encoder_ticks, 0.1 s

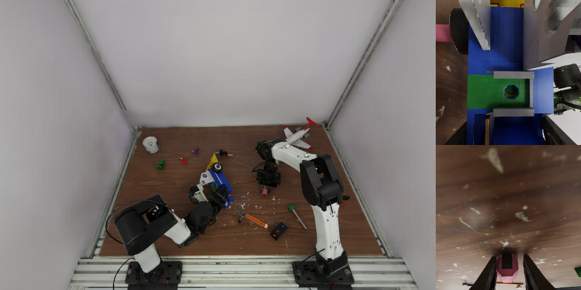R joints 21 125 94 -70 -9 35, 326 -148 17, -26 6 -96, -25 -97 1, 33. L joints -52 98 17 65 -21 -81, 283 51 76, 84 -47 -28, 10 -36 93, 72. Camera -110 37 879, 64 3 -77, 1 -100 -4
2288,3474,3118,1246,1950,2445,33,1457,3164,2238,2786,1808,1131,72

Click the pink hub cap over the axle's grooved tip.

2288,3467,3120,1250,1949,2445,16,1457,3164,2238,2786,1808,1131,62
